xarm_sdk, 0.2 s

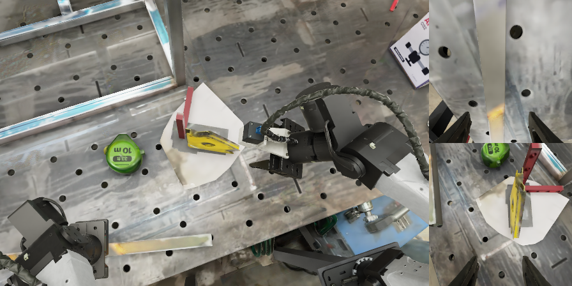R 313 -17 126, 26 57 -78, 91 -41 0, 50. L 224 342 32, 0 0 -100, 98 -19 0, 66. Camera 197 147 743, 25 -13 -96, -28 -96 6
right.set_servo_cartesian([313.4, -16.9, 126.1, 179.7, -39.0, 65.7])
right.set_gripper_position(452)
left.set_servo_cartesian([224.1, 342.3, 31.9, 179.8, 0.2, 78.9])
left.set_gripper_position(598)

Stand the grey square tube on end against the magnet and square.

right.set_servo_cartesian([313.4, -17.0, 126.0, 179.8, -39.0, 65.7])
right.set_gripper_position(456)
left.set_servo_cartesian([222.1, 342.7, 23.6, 179.9, 0.1, 78.8])
left.set_gripper_position(591)
